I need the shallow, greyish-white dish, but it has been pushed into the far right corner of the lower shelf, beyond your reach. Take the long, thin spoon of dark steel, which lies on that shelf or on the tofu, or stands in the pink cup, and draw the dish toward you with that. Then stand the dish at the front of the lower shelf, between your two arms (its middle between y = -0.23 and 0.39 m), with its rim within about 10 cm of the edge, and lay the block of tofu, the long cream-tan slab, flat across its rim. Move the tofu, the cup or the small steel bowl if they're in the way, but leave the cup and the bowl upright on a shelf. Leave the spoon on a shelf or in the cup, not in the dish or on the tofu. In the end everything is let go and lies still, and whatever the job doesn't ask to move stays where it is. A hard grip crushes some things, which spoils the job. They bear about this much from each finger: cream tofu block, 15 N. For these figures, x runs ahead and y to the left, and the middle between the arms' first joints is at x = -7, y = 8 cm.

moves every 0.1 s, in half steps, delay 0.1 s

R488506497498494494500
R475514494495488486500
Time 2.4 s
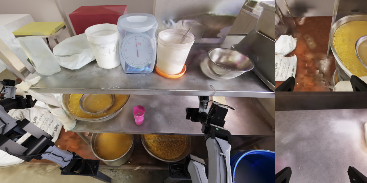C549 R580648346502554584600501497092 L346625353503553585600501496092

R455526488492478475491
R440538481487470467491
R429532470486462455488
R427526466486456445492
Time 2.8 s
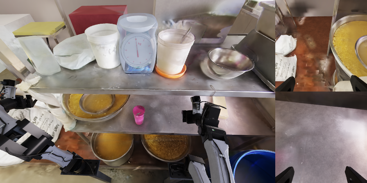C549 R572652345497558581599491510082 L346625353503553585600501496092

R427512466485452439488
R433506465485452437492
R437484469487452435488
R438456475493452436492
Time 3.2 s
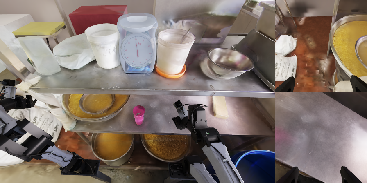C549 R556655340489565575585468541067 L346625353503553585600501496092

R434452483493452434488
R433460485491454433492
R431470486490456431487
R431472487492458428491
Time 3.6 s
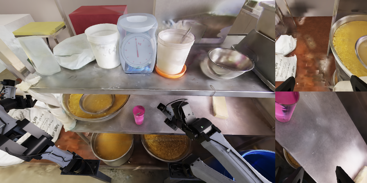C549 R540648337486572568555449565052 L346625353503553585600501496092

R429478490496460426490
R427482492498462426495
R423486494502462424500
R421484496504464423500
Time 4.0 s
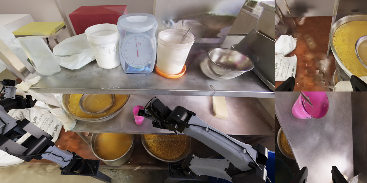C549 R522647335495579562516440578040 L346625353503553585600501496092

R416486499506462423500
R414488499506462421500
R426492498504466427500
R438496497505470433500
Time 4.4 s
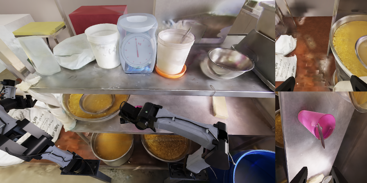C549 R502647334506578563479439577040 L346625353503553585600501496092

R465498495503476444500
R482496495502480452500
R502494498503488464500
R512492499504492472500
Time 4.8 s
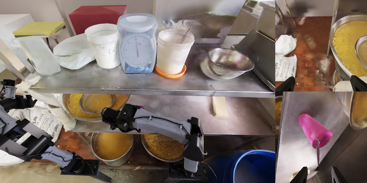C549 R491648334514575564458446573040 L346625353503553585600501496092

R518494499502496478500
R516494499503496482500
R512494499503498484500
R512496499503498484500
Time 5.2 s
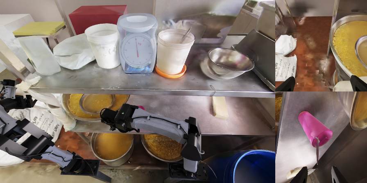C549 R492648334516574565454447572040 L346625353503553585600501496092

R510498499501498486500
R510500499501498490500
R506498500
hold
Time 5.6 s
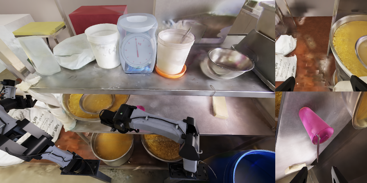C549 R493648334520573566451450571040 L346625353503553585600501496092

hold
hold
hold
R501516512
R504530524502502502500
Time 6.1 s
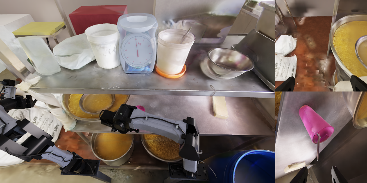C549 R493647333521572566450450570040 L346625353503553585600501496092

R507550540
R510560551504504506500
R508552556505504510492
R504538554507502513492
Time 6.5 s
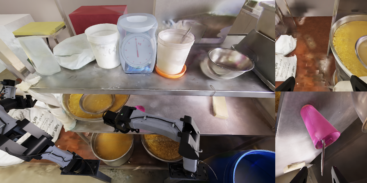C549 R495656337525572565447454571038 L346625353503553585600501496092

R498522544507500515495
R497516538507500513500
R496502528507500513500
R497496518505500514500
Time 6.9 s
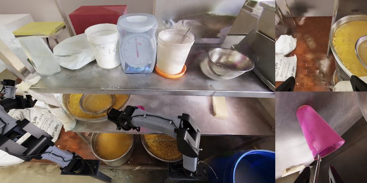C549 R496662343524572565448453571032 L346625353503553585600501496092

R499492512505502512488
R503492510505502512488
R505492508503502512493
R505492508503502510500
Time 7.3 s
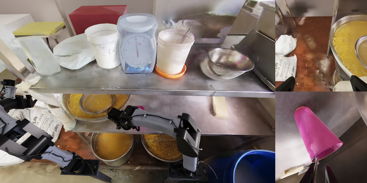C549 R496663344523572566448452570020 L346625353503553585600501496092

R502488506503502510500
R500488504503502508500
R500494500500502506480
R500502498500500502480
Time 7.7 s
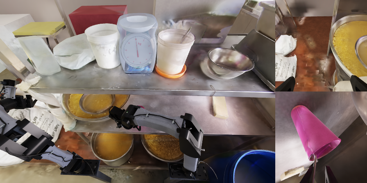C549 R496661345521571567450449570013 L346625353503553585600501496092

R502506498498500500494
R502506498
hold
hold
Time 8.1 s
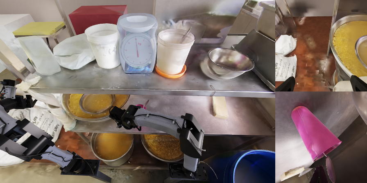C549 R497662345521571567450449570000 L346625353503553585600501496092

hold
hold
R504482498502498500500
R510462497506498500500
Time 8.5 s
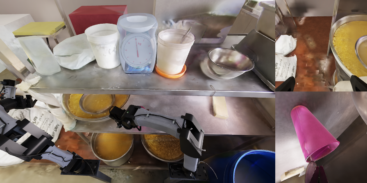C549 R497662345521571567450449570000 L346625353503553585600501496092

R515434491510494499500
R519410486516490497500
R520398474521486492500
R517394465525482490500
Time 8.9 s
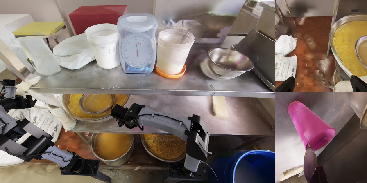C549 R498654344518569570451445567000 L346625353503553585600501496092

R511398457529482492500
R511400457532484493500
R516400471532492501500
R518398480533498507500
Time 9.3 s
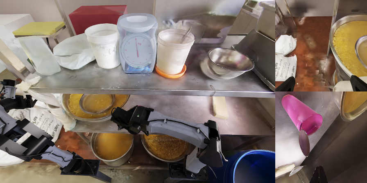C549 R499640337509561579446437555000 L346625353503553585600501496092

R517408493531502510500
R512420497527502510500
R508446499520502504500
R504464500514502501500
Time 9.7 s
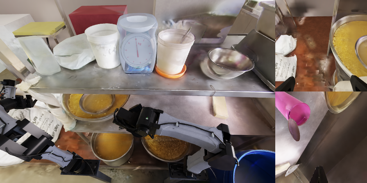C549 R501629335505552585449428547000 L346625353503553585600501496092

R500474500512502499500
R498478500510502499500
R496478498508502499500
R496478498508502499500
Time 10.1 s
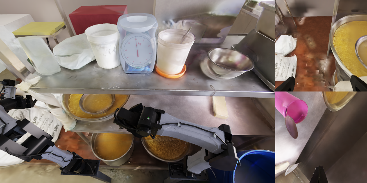C549 R502628335505551586449427546000 L346625353503553585600501496092

R498484500506502500500
hold
R500506502
R498508500
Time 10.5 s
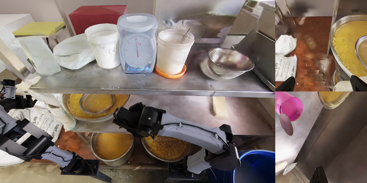C549 R502625335505548588450425543000 L346625353503553585600501496092

R496508500
R494508500
R496504500
hold
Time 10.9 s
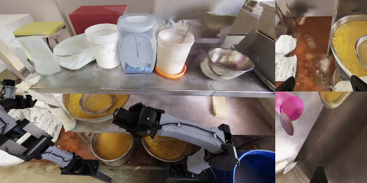C549 R502625335506548588449426544000 L346625353503553585600501496092

hold
hold
R500506500500494498514
R502514500498490494508
R504532502495480488518
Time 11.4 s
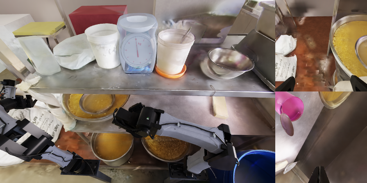C549 R502626335506548588449426544006 L346625353503553585600501496092

R508540501491472487511
R510552503487458483532
R508558505484448481524
R502570506482440477528
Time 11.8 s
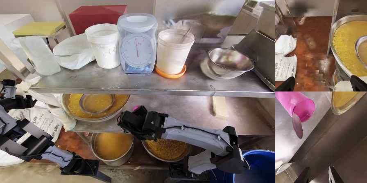C549 R505634335502551586436435541038 L346625353503553585600501496092

R492572505482434477516
R482562503484438479508
R478554502487442483500
R474534500491450491500
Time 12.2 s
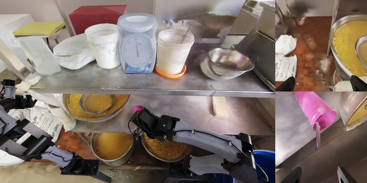C549 R510646336492561579419450531059 L346625353503553585600501496092

R478524498494460496500
R480508496496470502500
R482500495498478506500
R482506505500484506500
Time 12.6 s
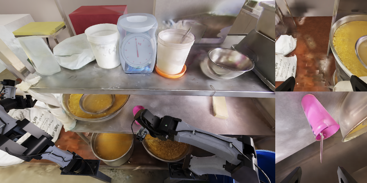C549 R509651336485565574413456521059 L346625353503553585600501496092

R483512515501488508500
R482520524501490508500
R480524526500490506500
R476528526500488506500
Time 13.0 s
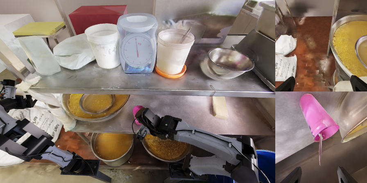C549 R509652338483565575413455520059 L346625353503553585600501496092

R474532526498488504500
R474532528498488506500
R474530528500488506500
R474530528500490506500
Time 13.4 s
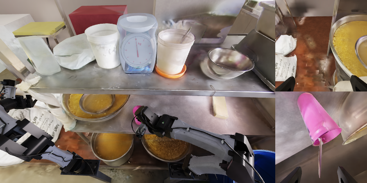C549 R507656342484565574413456520059 L346625353503553585600501496092

R474528528500488506500
R474526528500490506500
R478524526500490506500
R479518516500488506500
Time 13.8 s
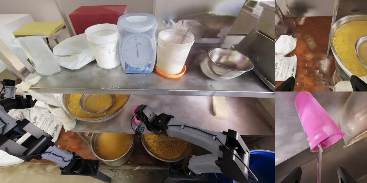C549 R506660346484565574412456520059 L346625353503553585600501496092

R483512509500488506500
R486508503500490506500
R488508503500490506500
R490510501500490506500
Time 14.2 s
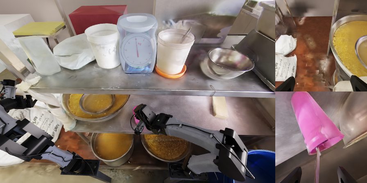C549 R505660347483565574413455519059 L346625353503553585600501496092

R490510501500490504500
R490504501500492504500
R490494503500494506500
R494494502
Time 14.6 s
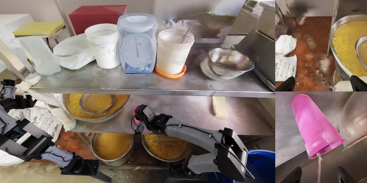C549 R504662347480565573412455517059 L346625353503553585600501496092

hold
hold
hold
hold
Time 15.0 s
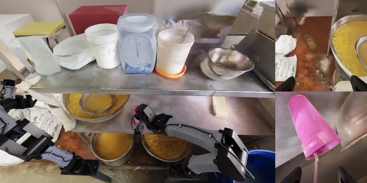C549 R503662348478565573413453516059 L346625353503553585600501496092

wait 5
R504500498502500500485
R508502497500500498485
R508504497500500498477
R506502502500500500485
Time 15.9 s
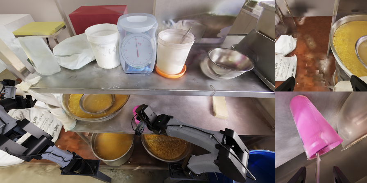C549 R504662347478565573413453516041 L346625353503553585600501496092

R506502502500500500478
R502502502500500500486
R498500500502500500492
hold
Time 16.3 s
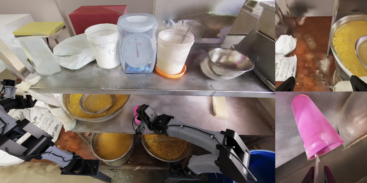C549 R505663347479565573413453516016 L346625353503553585600501496092

hold
hold
R496498500500498500484
R498498500500500500484
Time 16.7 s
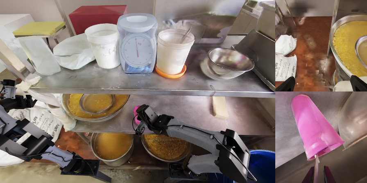C549 R505663347479565573413453516013 L346625353503553585600501496092

R500502500500500498490
R500502498500500498490
R500502500500500498490
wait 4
R500488498500500500490
R500474494502502502490
R499460492
R499446490504502504490
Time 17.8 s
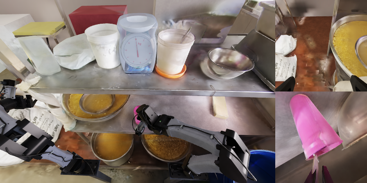C549 R505662347478565573413453515011 L346625353503553585600501496092

R501432490507504507490
R503424492509506509490
R507422489511506509490
R509422489511508507490
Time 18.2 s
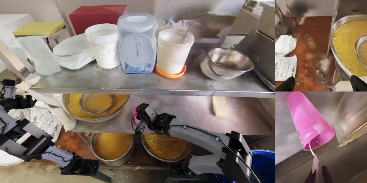C549 R504656346477563574413452513011 L346625353503553585600501496092

R513418485511508507490
R513412481513506507490
R514404475515506509490
R515400467517504511490
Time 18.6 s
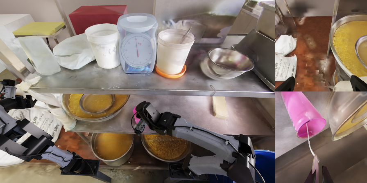C549 R504646343475559577414451510011 L346625353503553585600501496092

R516396471517506515490
R516394475520508518490
R517404485518508521490
R515416489514508521490
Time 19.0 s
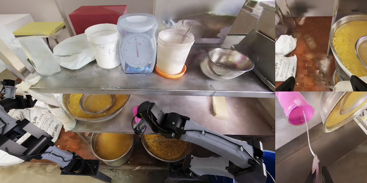C549 R504632338471551581416446504011 L346625353503553585600501496092

R514440495509508517490
R510458497507508513490
R508472499505508510490
R508474499503508510490
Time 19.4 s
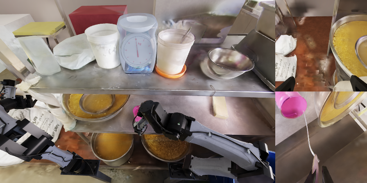C549 R504627337470547583418443502011 L346625353503553585600501496092

R508474499503506510490
R508474499503506510490
R506476500503504510490
R506482500503504508490
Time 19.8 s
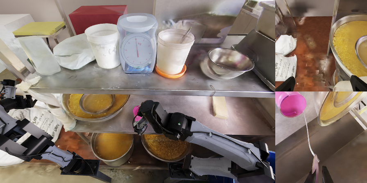C549 R505625337470546584419441503011 L346625353503553585600501496092

R504490500
R500496500
hold
hold
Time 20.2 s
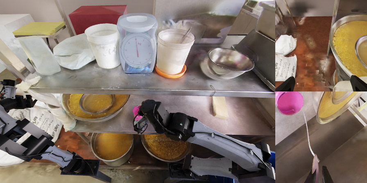C549 R506624337470544585421439504011 L346625353503553585600501496092

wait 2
R518498499500502504490
R538496497502504506490
R580500492505508514490
R609512489507512517490
R636540497508520523490
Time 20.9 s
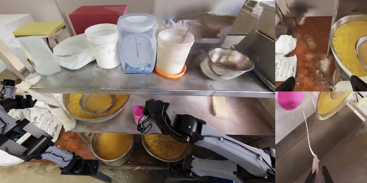C549 R513621336471540587425435505011 L346625353503553585600501496092

R641552503510524529490
R635574529511530531490
R621582553511532531490
R606580576510532529490
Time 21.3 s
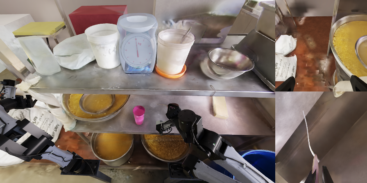C549 R543629337488531594438424517011 L346625353503553585600501496092

R591580589508526525490
R593566589510520523490
R598556590512518521490
R607554586510516519490
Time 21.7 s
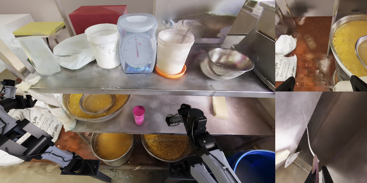C549 R566644349513532594453419534011 L346625353503553585600501496092

R613552579510512519490
R620540575510510519490
R626530572511508517490
R630512576513504515490
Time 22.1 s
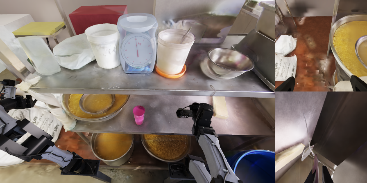C549 R590657359528539588469417547011 L346625353503553585600501496092

R637484583519500513490
R644456589527498510490
R645456587527494508490
R643466579525494506490
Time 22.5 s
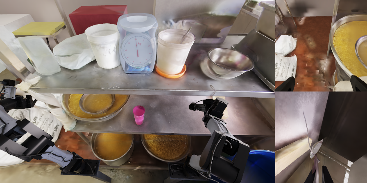C549 R616661370534542584482415549011 L346625353503553585600501496092

R644476573523494506490
R646482569521494506490
R650488564520494504490
R652494564518498503490
